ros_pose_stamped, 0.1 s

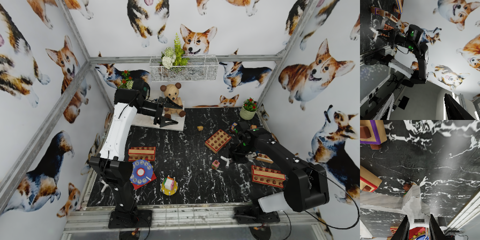R 238 -210 120, 1 26 -97, -100 -7 -3, 26. L 300 70 419, -10 -96 -26, 33 -28 90, 67. Camera -130 71 884, 65 -2 -76, -3 -100 0
right_pose: {position: {x: 0.2378, y: -0.2099, z: 0.1204}, orientation: {x: -0.728, y: 0.674, z: 0.084, w: 0.097}}
right_gripper: {position: 0.0255}
left_pose: {position: {x: 0.3000, y: 0.0704, z: 0.4188}, orientation: {x: 0.786, y: 0.102, z: -0.141, w: 0.593}}
left_gripper: {position: 0.0671}

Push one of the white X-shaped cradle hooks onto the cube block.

right_pose: {position: {x: 0.2789, y: -0.2493, z: 0.1496}, orientation: {x: -0.721, y: 0.681, z: 0.093, w: 0.088}}
right_gripper: {position: 0.0000}
left_pose: {position: {x: 0.3000, y: 0.0705, z: 0.4187}, orientation: {x: 0.786, y: 0.102, z: -0.141, w: 0.593}}
left_gripper: {position: 0.0676}
